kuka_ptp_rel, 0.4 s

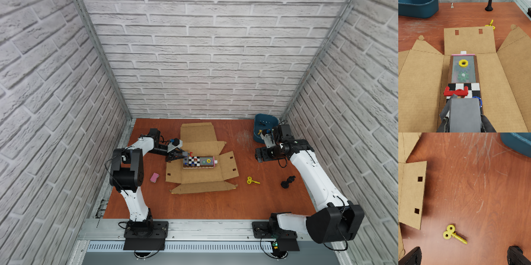R joints 5 74 71 -61 -2 -5, 300 -271 203, 41 8 -91, 18 -98 0, 85. L joints 0 108 70 -44 65 83, 347 147 128, 4 -91 -42, -100 -4 -2, 26. Camera -124 64 901, 63 -1 -78, 0 -100 1

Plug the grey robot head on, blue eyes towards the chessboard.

R: GRIP(85.0)
L: PTP_REL {A1 0.00, A2 -0.13, A3 0.05, A4 -0.14, A5 0.00, A6 0.00}
L: GRIP(19.6)
